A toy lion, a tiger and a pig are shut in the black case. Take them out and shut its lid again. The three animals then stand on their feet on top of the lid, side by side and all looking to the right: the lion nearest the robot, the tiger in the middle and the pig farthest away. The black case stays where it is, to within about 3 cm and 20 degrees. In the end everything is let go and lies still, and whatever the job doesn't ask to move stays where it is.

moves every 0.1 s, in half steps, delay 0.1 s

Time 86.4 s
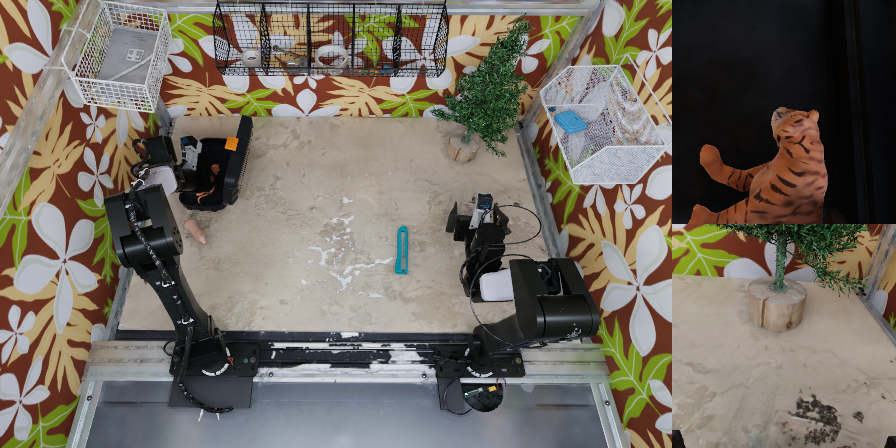C561 R589717385518522596598489484091 L412731415524579557597478489033

L500430506520506502490
L497430508520506504490
L497432508520504504490
L497432508520504504490
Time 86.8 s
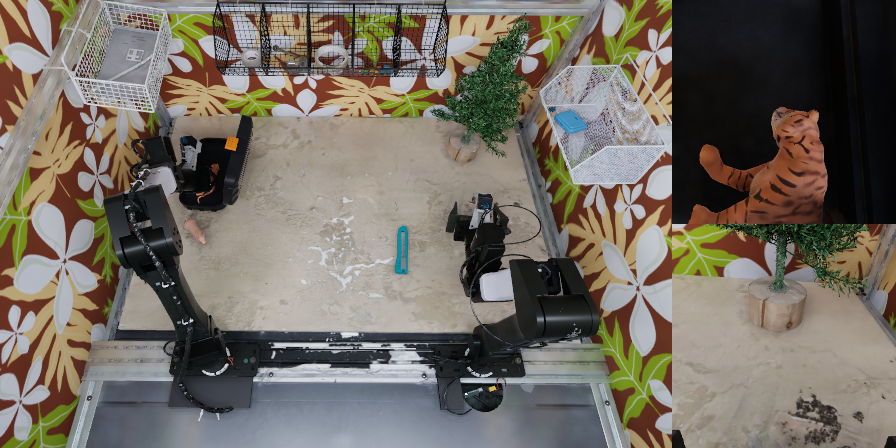C561 R589717385518522596598489484091 L412730415524578557597478488033

L498436506518504501490
L500452506514504501490
L502476504508502501490
L502496502
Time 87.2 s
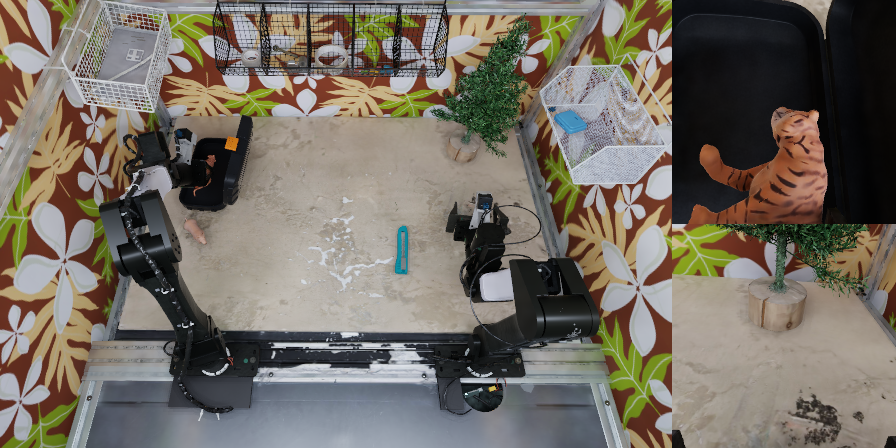C561 R589717385518522596598489484091 L411721416525573563597481485033

L502506500
L502506498
L502504498
hold
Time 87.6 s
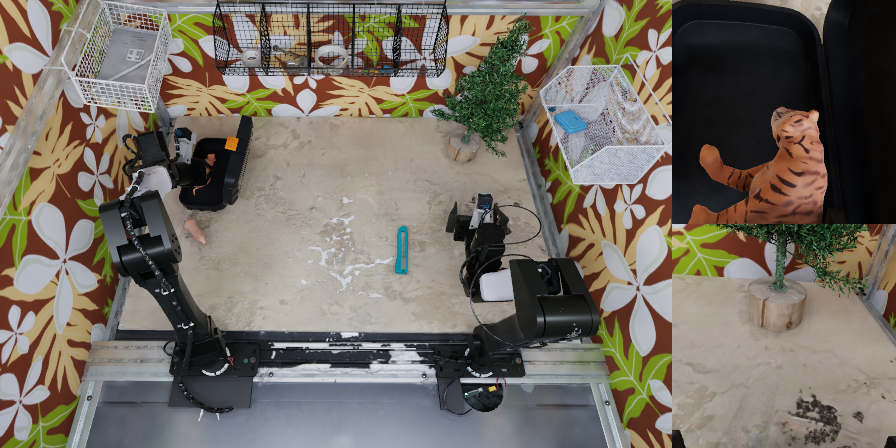C561 R589717385518522596598489484091 L411722416525573563597480485033

hold
hold
L515474467498506502490
L527448432498510502490
L542426401496516502490
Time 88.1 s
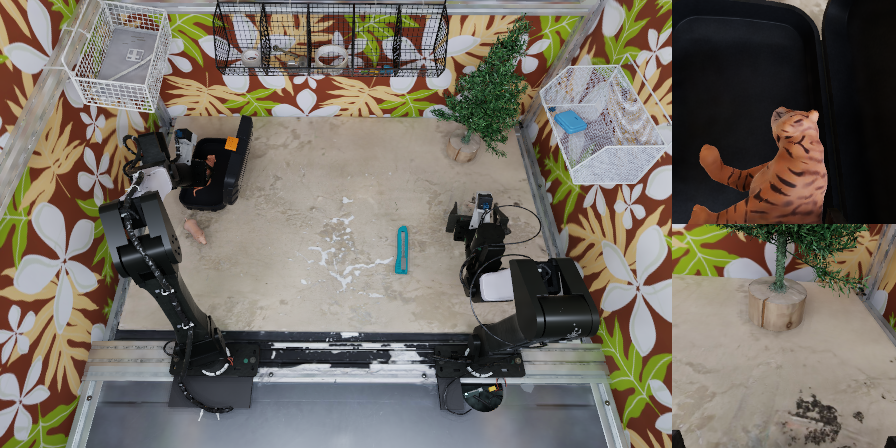C561 R589717385518522596598489484091 L412721413525574563597481484033

L551414388496520502490
L552434396492522501490
L550464400486520499490
L549484405482520497490
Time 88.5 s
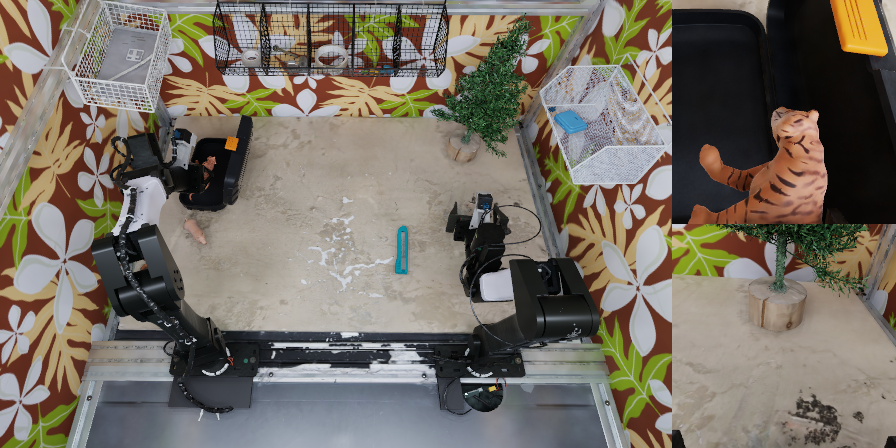C561 R589717385518522596598489484091 L419704398528572563596485475033

L538502429482514497490
L540496429486514497490
L546490427488516499490
L555482414488520499490
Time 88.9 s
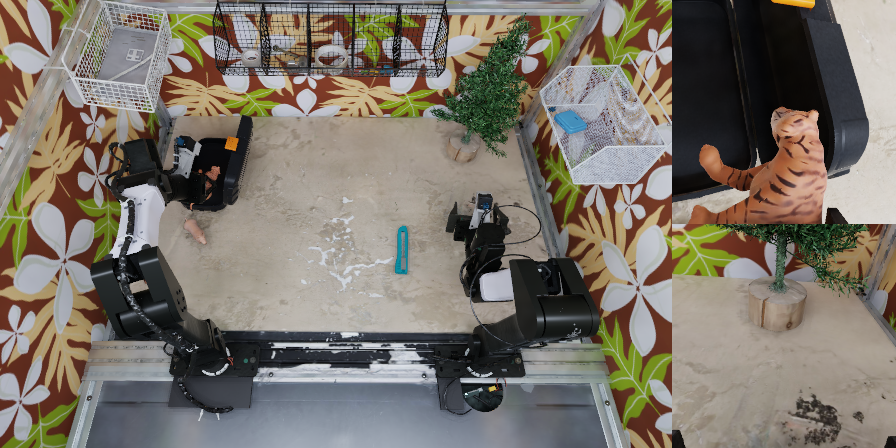C561 R589717385518522596598489484091 L423702388532575558594484470033

L543484435490516497490
L545492433488516497490
L550502428484518497490
L561500416482520499490
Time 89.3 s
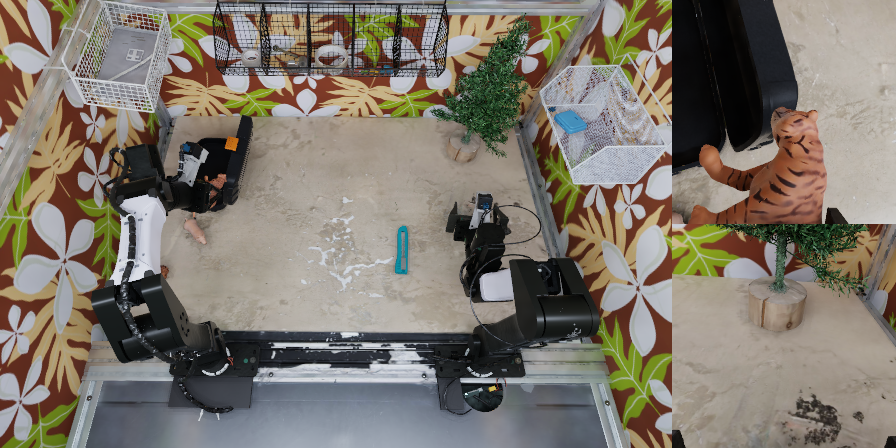C561 R589717385518522596598489484091 L429697379535576555591485463033

L547498433486516499490
L549502434488518499490
L554514430486518499490
L564518421484522499490
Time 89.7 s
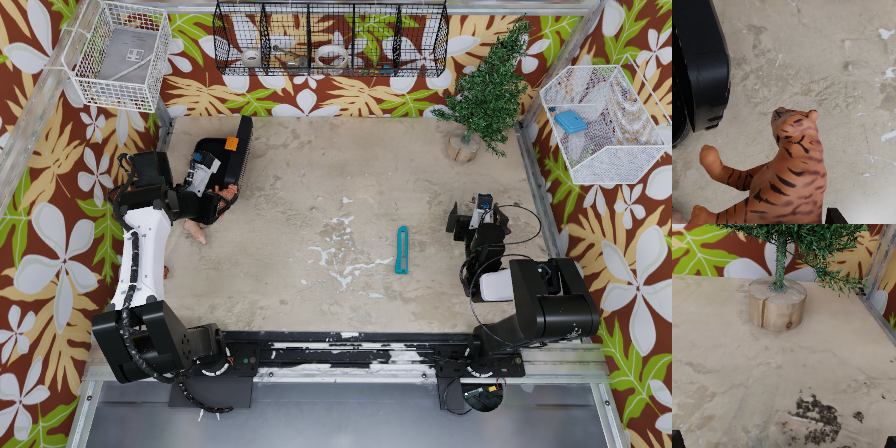C561 R589717385518522596598489484091 L437695370539577550588485455033

L547512437486516499490
L546520443486516501490
L552534444484518503490
L565544437484522503490
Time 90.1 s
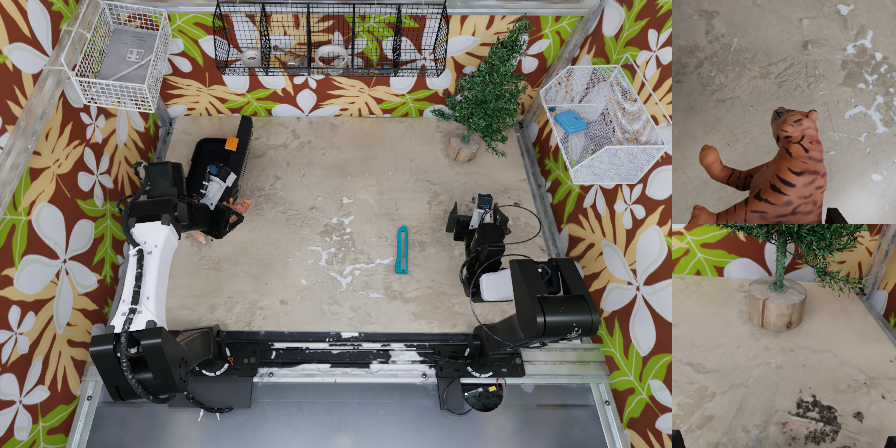C561 R589717385518522596598489484091 L446697362545578544582484445033

L544532451486512503490
L539536461488508503490
L543544467488510505490
L555558464486514505490
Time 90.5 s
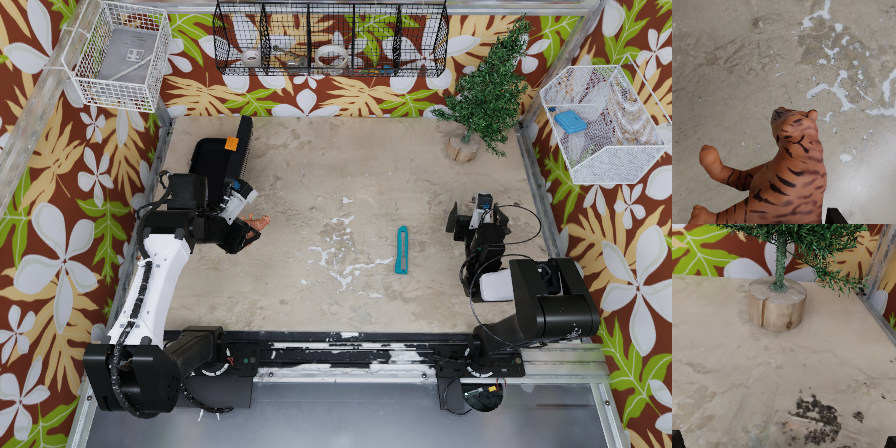C561 R589717385518522596598489484091 L456702354549580535575482437033

L538542479490508503490
L535544489494504504490
L538550495496504504490
L551564490494510506490
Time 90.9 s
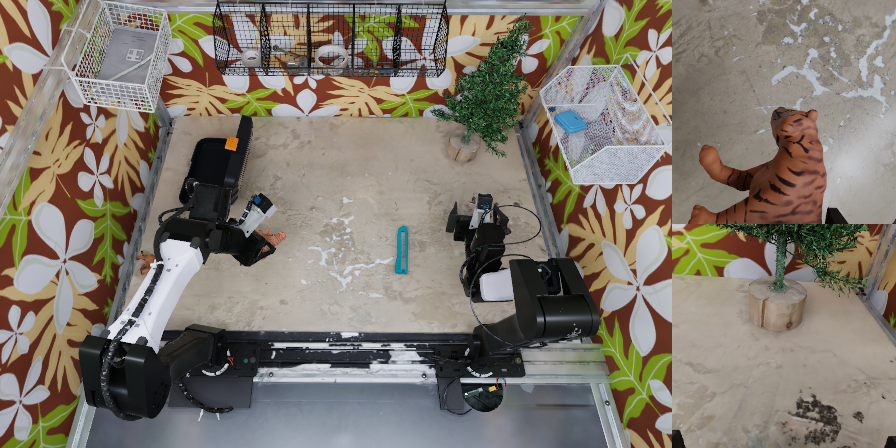C561 R589717385518522596598489484091 L464709350551582528569481431033

L534548497496504504490
L532552506496502504490
L537558511498504504490
L548572508496508506490
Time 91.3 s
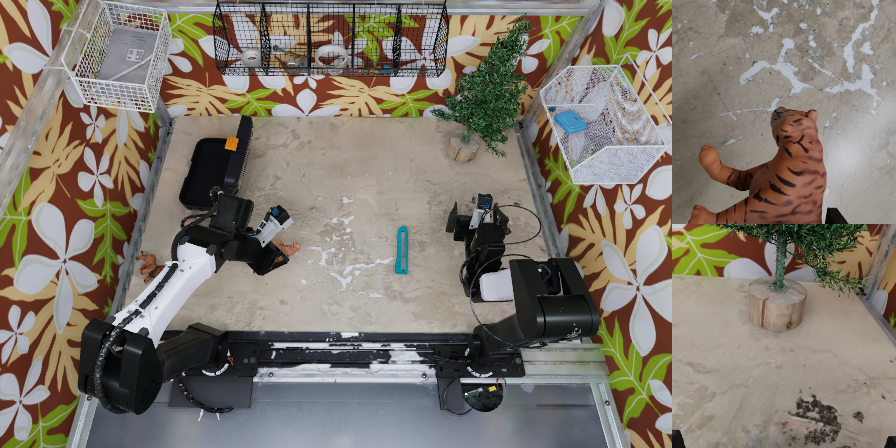C561 R589717385518522596598489484091 L470717348552583523565480426033

L545578509494508504490
L539572519498504504490
L530558524500502502490
L523550520
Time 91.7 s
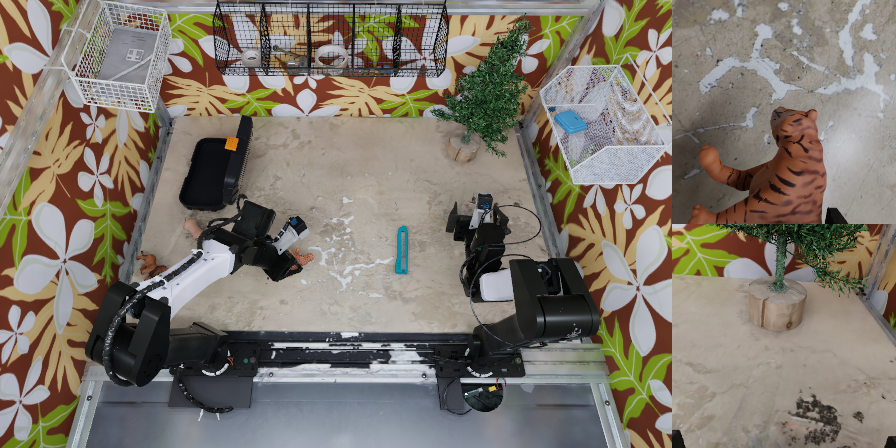C561 R589717385518522596598489484091 L477729348551584516560478423033

L513542517
L505540510
L503538508
L502534506
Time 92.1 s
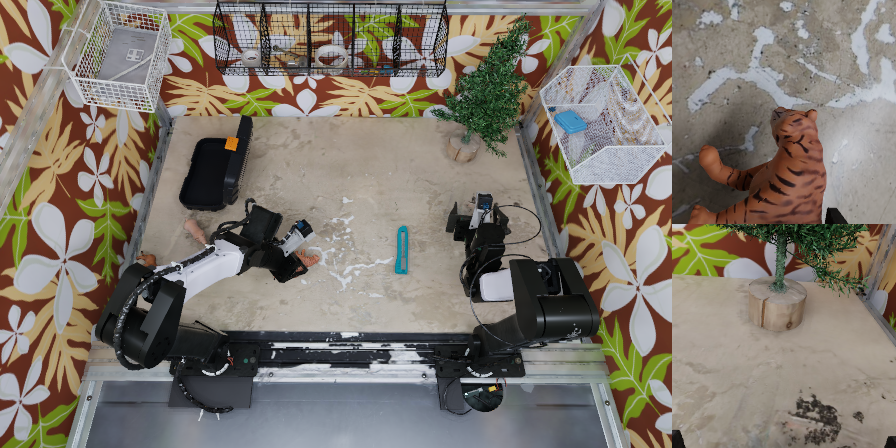C561 R589717385518522596598489484091 L479734349552583517559479422033

L502526504
L500524502
L498526500496498504490
L496530498496498506490
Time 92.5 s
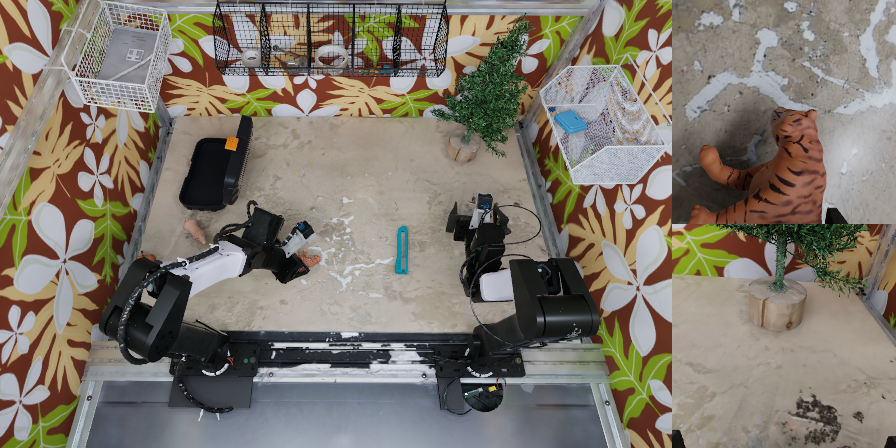C561 R589717385518522596598489484091 L480736350553583518559480422033

L494534496496498506490
L494528498496496506490
L496522498496496504490
L496516500496498504490
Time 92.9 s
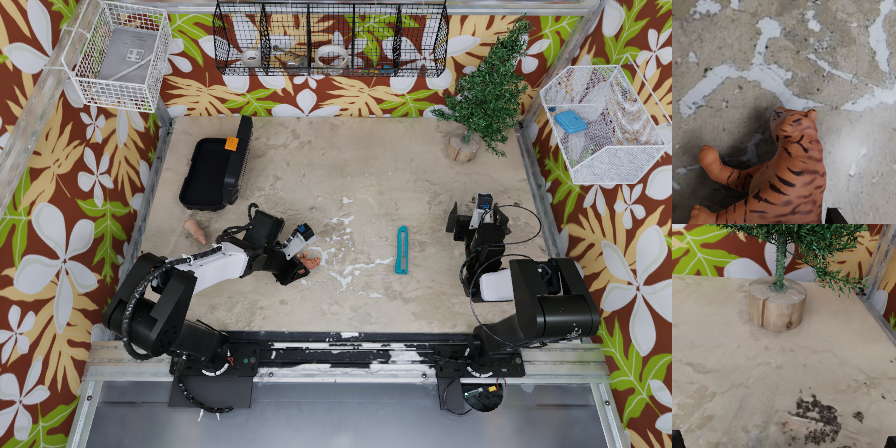C561 R589717385518522596598489484091 L480739350553583518559480422033

L496514498496498506490
L494516496494498506490
L494514496494496506490
L494512496496498504490
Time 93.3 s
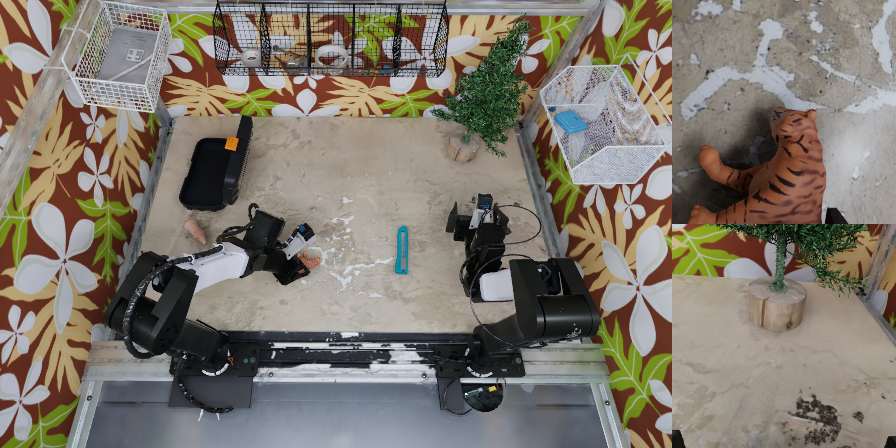C561 R589717385518522596598489484091 L479740350552584518559480422033

L496506498
L498504498
L498504498
L498502498
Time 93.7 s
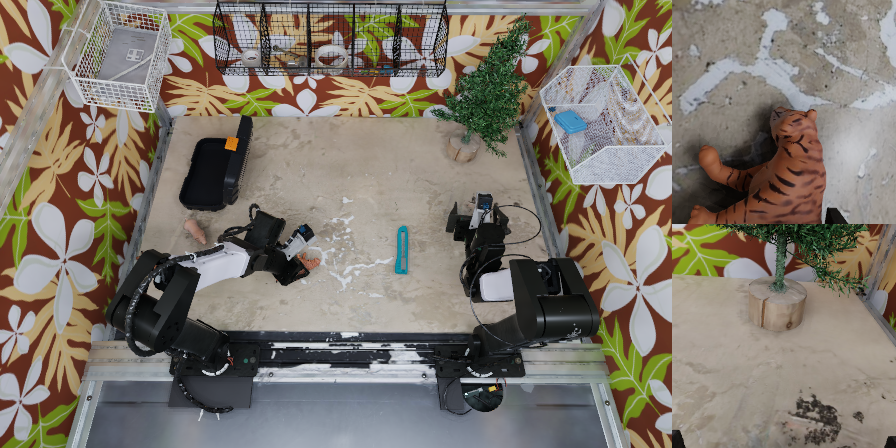C561 R589717385518522596598489484091 L479740350551584518560480422033

hold
hold
L500502498498500502526
L500502498498500502526
L500502498498500502520
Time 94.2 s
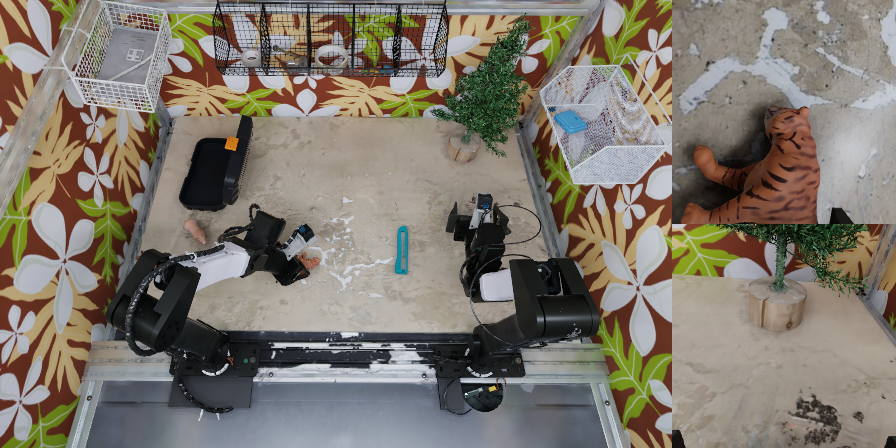C561 R589717385518522596598489484091 L479740350551584518560480422047

L496504498
L494504498
L494504498
L490490497498498502500
L484478495500500500500
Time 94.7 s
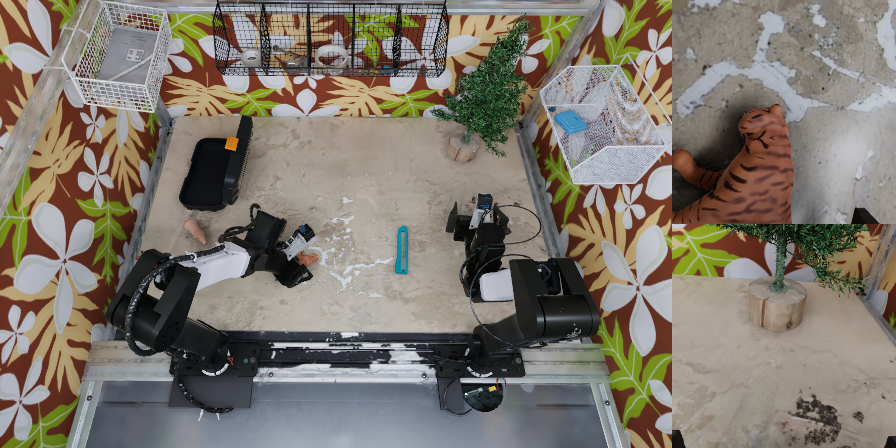C561 R589717385518522596598489484091 L480740350551584517559480422057

L477462490
L473444492
L469422492
L469406492506504496500
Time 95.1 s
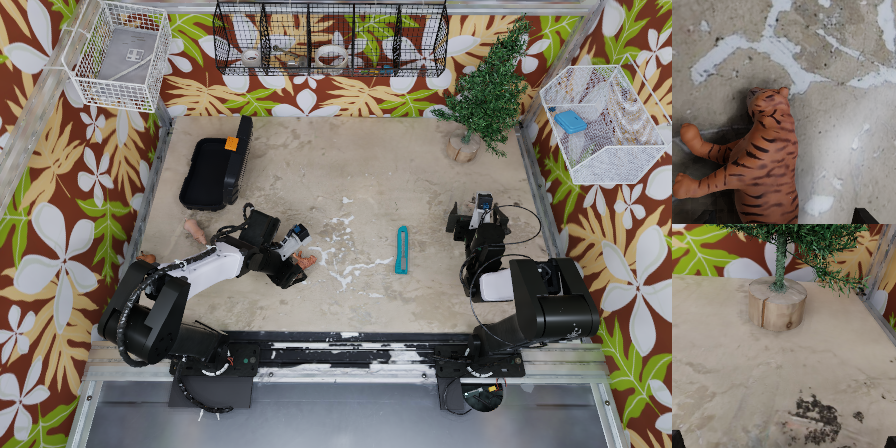C561 R589717385518522596598489484091 L475735348549585517562479424057

L481428490504506496500
L493458487502508496500
L501486486498510496500
L505490492500508496500
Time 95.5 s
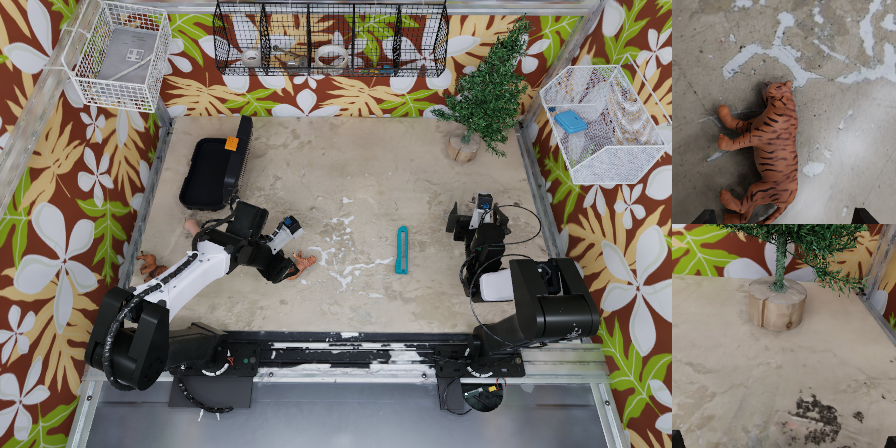C561 R589717385518522596598489484091 L472728347549586518562480424057

L506486500502506494500
L508484505504506494500
L508484507506504494500
L508486507506504494500
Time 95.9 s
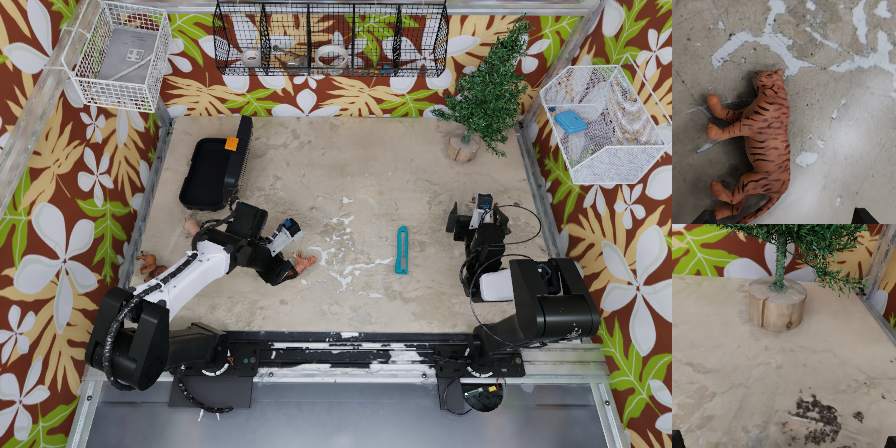C561 R589717385518522596598489484091 L472727346550585516561479423057

L506490506504502496500
L504492506
L502492506
L502496506
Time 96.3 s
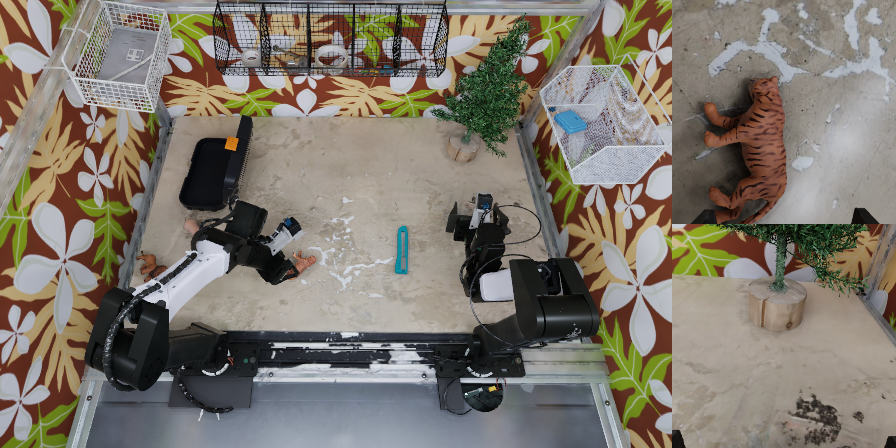C561 R589717385518522596598489484091 L472726347551584516560479422057

L500498504
hold
hold
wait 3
L504498498505496514500
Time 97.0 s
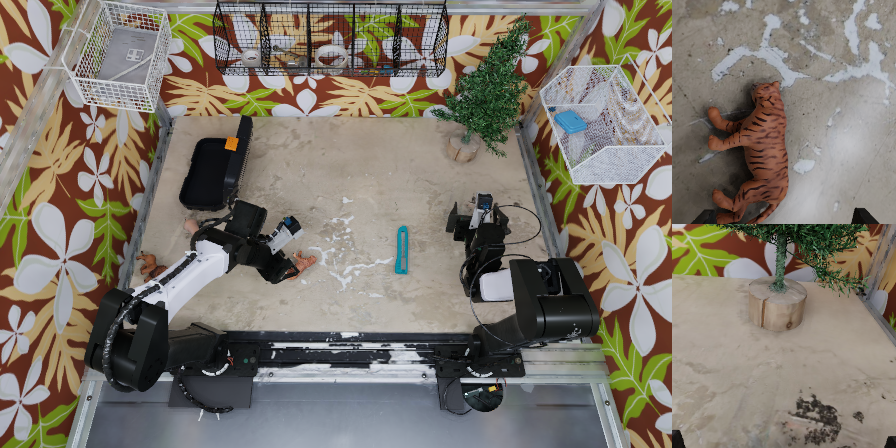C561 R589717385518522596598489484091 L472726347551584517560479422057

L510496495508492529500
L513494493511488541500
L506496494510480549500
L492504495510474555485
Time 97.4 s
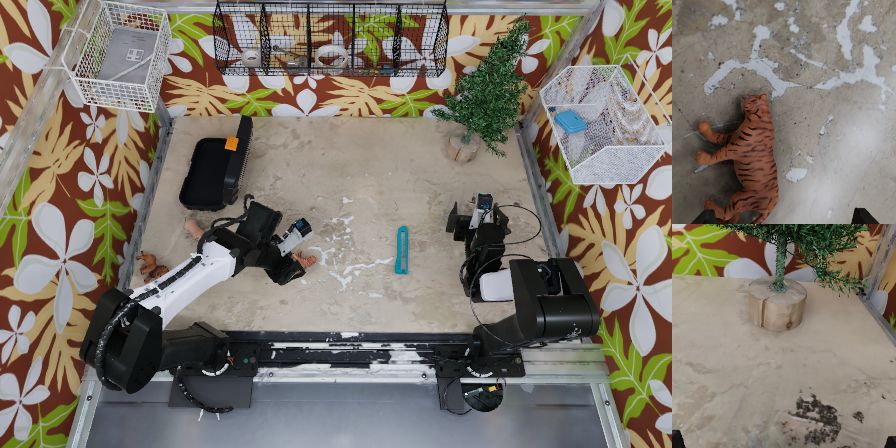C561 R589717385518522596598489484091 L477724346543588521559490420057

L486508495510470559485
L480512494509468561491
L478512494511468561500
L470510498510474547500
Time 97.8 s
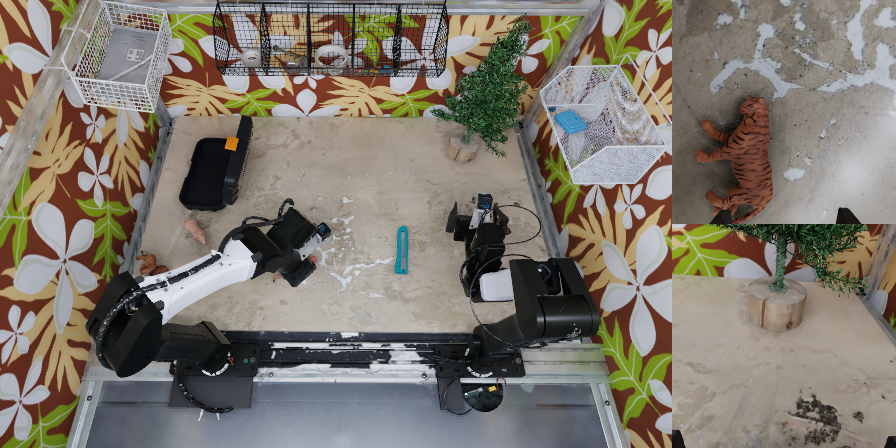C561 R589717385518522596598489484091 L482722345518594529564512424043

L468508500511476543500
L470504498511476543500
L478502498511480543500
L483502493511482545500
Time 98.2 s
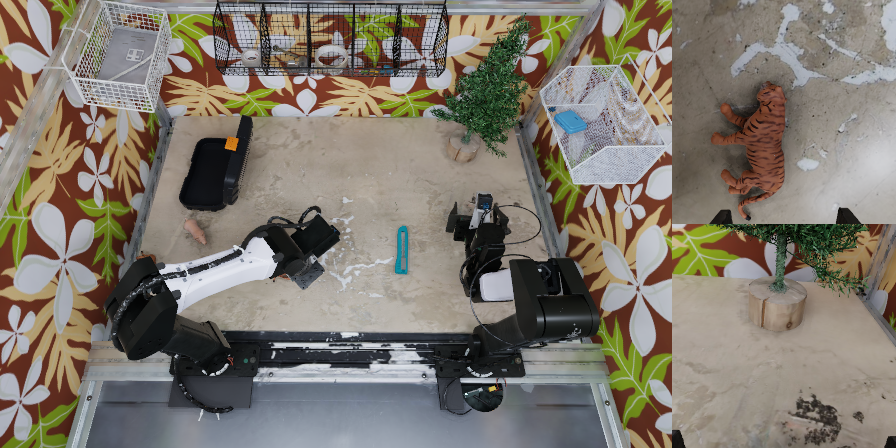C561 R589717385518522596598489484091 L483722344501594534566525429043

L477500492512480547500
L474500494513482545500
L470500496511484535500
L462500499508488527500
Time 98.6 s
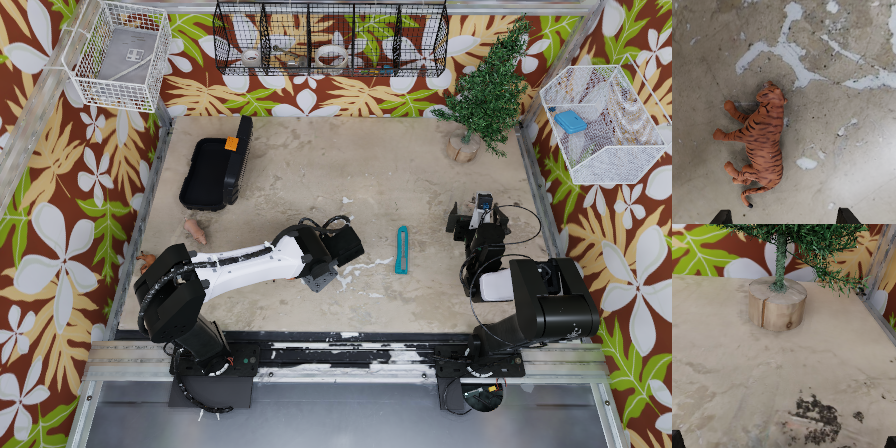C561 R589717385518522596598489484091 L485722344486592537565537434043

L464498499506490521500
L472500500507494517500
L476500500505496516500
L476502500505496514500
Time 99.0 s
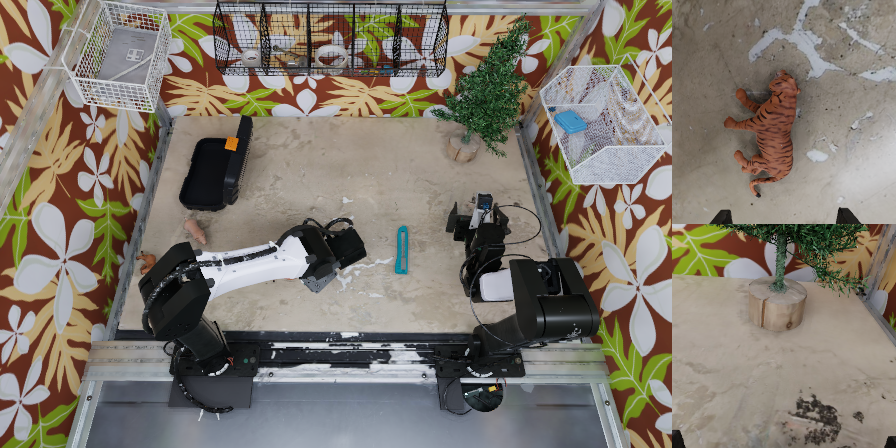C561 R589717385518522596598489484091 L483722344482590539565540436043

L480502498503498514500
L488502499501498508500
L492502497
hold
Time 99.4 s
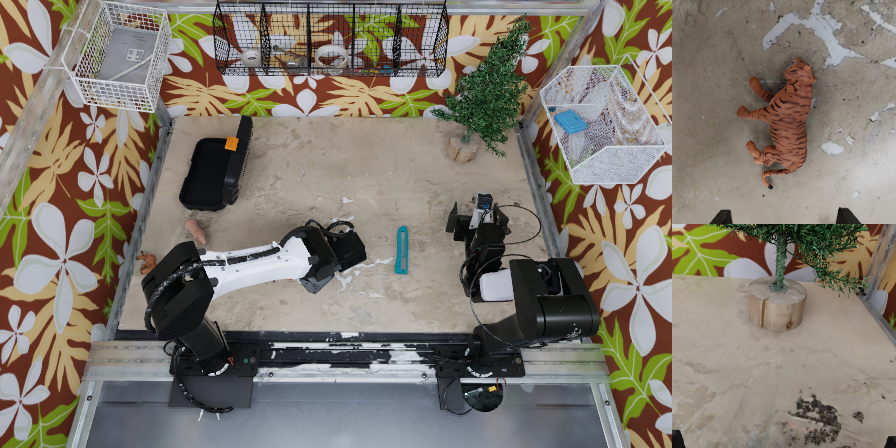C561 R589717385518522596598489484091 L480722344476589539564545437043

hold
hold
L495528508
L491552515500498500500
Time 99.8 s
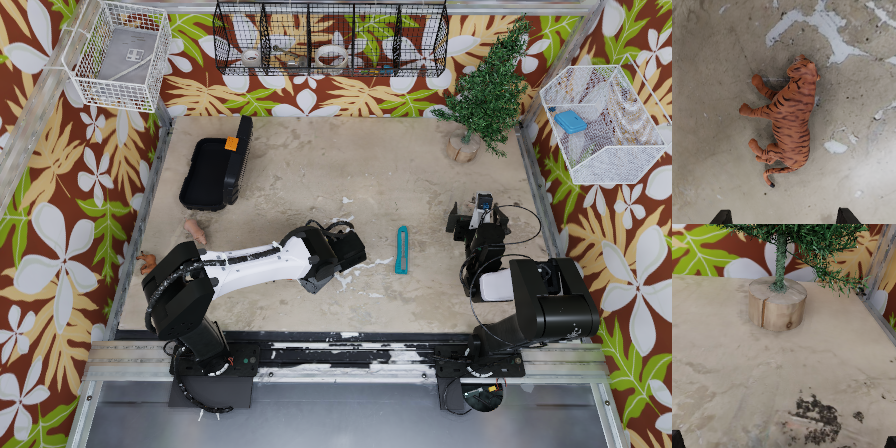C561 R589717385518522596598489484091 L480722344476589539564545438043

L491554515
L490556521
L494550528
L494546528
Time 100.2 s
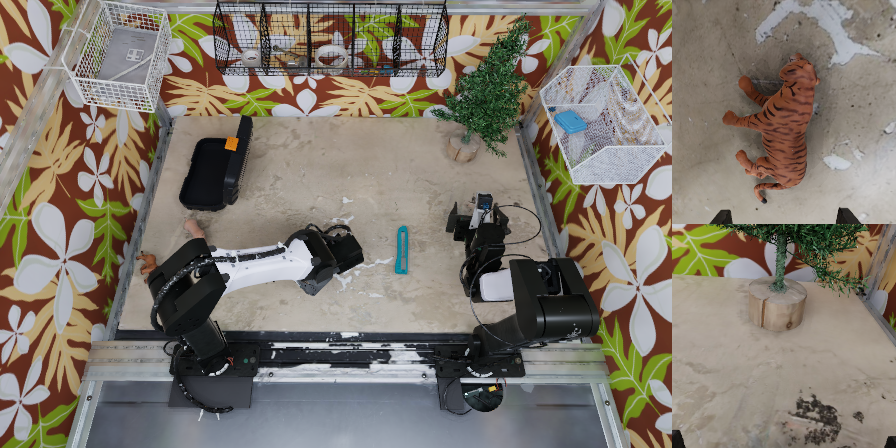C561 R589717385518522596598489484091 L478730346474589539565545439043

L494544524
L496536520
L497532518
L497528516
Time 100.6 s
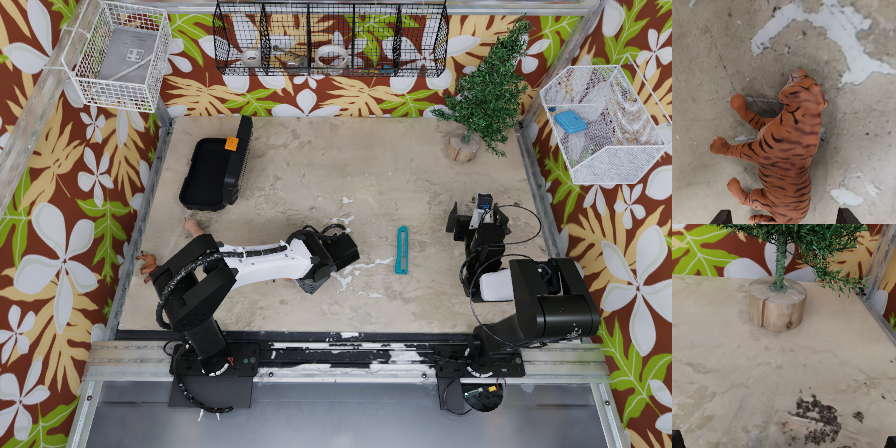C561 R589717385518522596598489484091 L477735348475589539565545439043

L495526514
L495526512
L493526512
L491526511
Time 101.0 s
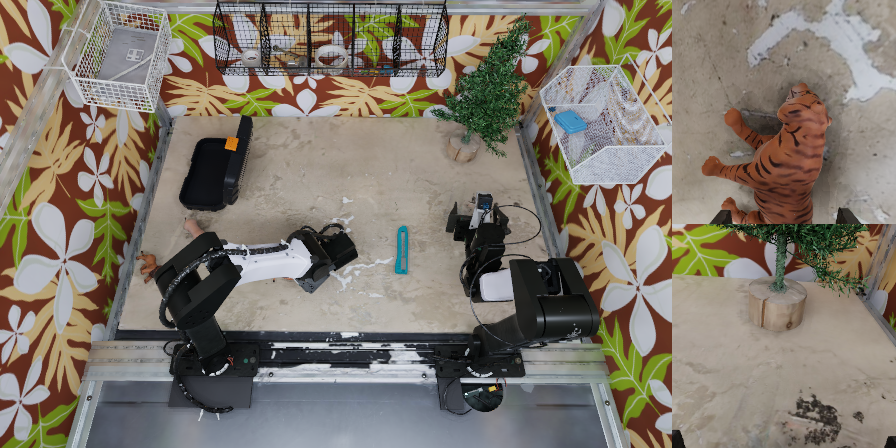C561 R589717385518522596598489484091 L477738350475589539565545439043

L491522509
L494516506
L496512504
L496510504
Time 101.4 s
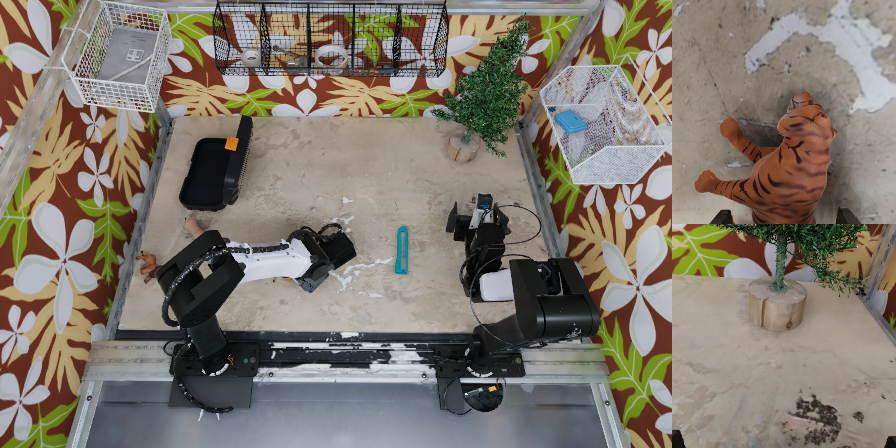C561 R589717385518522596598489484091 L477739350476589539565545439043

L494510502
L494510502
L494510502
L496506502
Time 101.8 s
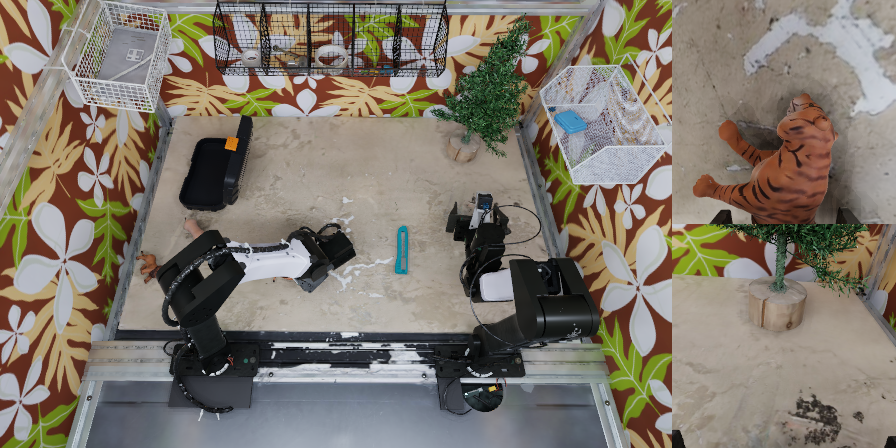C561 R589717385518522596598489484091 L476740351475589539564545438043

hold
hold
hold
L500502500500500500471
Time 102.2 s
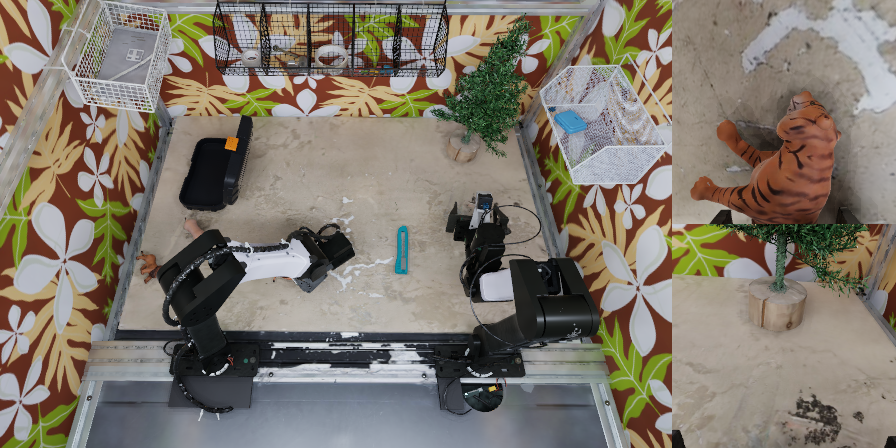C561 R589717385518522596598489484091 L476740351475589539564545438043

L500502498500500500471
L500500498500500500484
L500500498498500500486
L500500498498500500486
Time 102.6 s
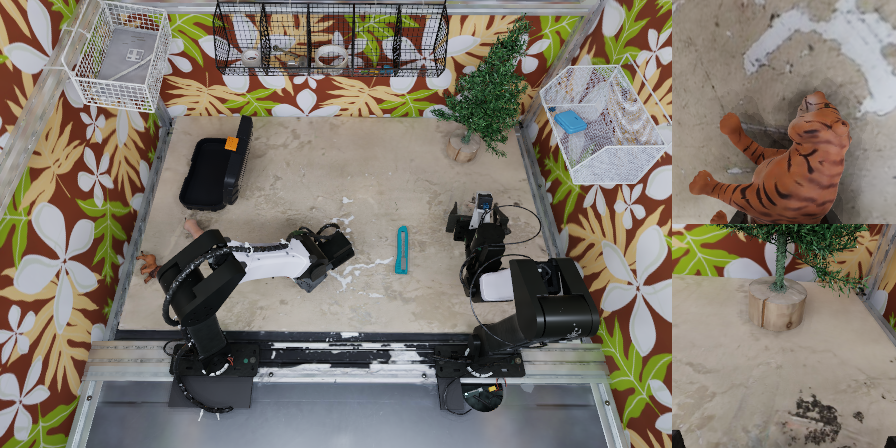C561 R589717385518522596598489484091 L476740351475589539564545438029

L502500498498500500486
L502490498
L502480498
L502462498
L504444500
L508446503
